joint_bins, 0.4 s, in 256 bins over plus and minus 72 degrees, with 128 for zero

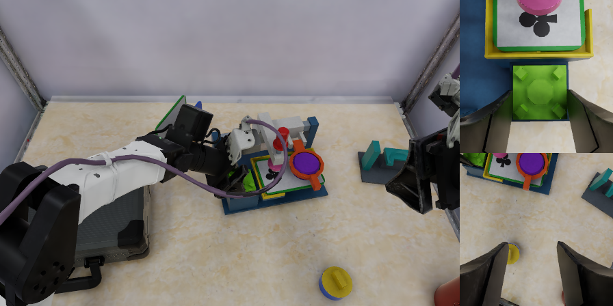R joints -3 61 81 -61 -20 -19, 268 -273 320, 71 32 -62, 42 -91 2, 51. L joints -30 120 88 -14 37 32, 409 -33 92, 16 -80 -58, -98 -21 2, 56. Camera 8 5 719, 61 -2 -79, -1 -100 2

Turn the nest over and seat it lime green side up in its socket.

128 128 128 128 128 128 148 128 129 126 130 128 128 42
